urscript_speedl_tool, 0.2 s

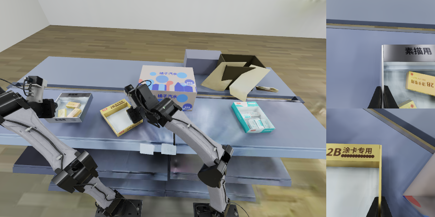R -118 487 442, -49 63 61, 76 -3 65, 4. L -432 428 406, -4 60 80, 100 0 5, 5. Camera 844, 2 73 69, 100 -3 0

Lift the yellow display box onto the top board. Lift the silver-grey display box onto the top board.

speedl(in_tool([-0.005, 0.000, 0.004, -0.01, -0.01, -0.02]), a=5) # right
rq_move(254) # right
speedl(in_tool([0.000, 0.000, 0.000, 0.00, 0.00, 0.00]), a=5) # left
rq_move(249) # left
